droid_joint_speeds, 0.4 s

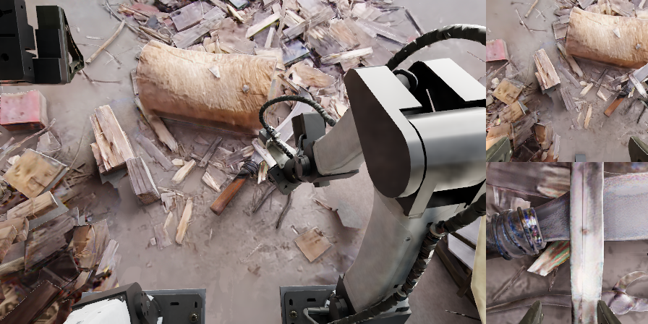R joints 7 120 35 11 -13 -28, 292 -97 47, 24 25 -94, 60 -79 -6, 44. L joints 14 76 98 -83 5 11, 274 222 478, 49 3 -87, 3 -100 -2, 93. Camera 63 11 725, 36 -3 -93, -3 -100 2

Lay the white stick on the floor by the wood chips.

[-0.02, -0.12, -0.01, 0.01, 0.02, -0.07, 0.52, 0.00, 0.00, 0.00, 0.00, 0.00, 0.00, 0.00]
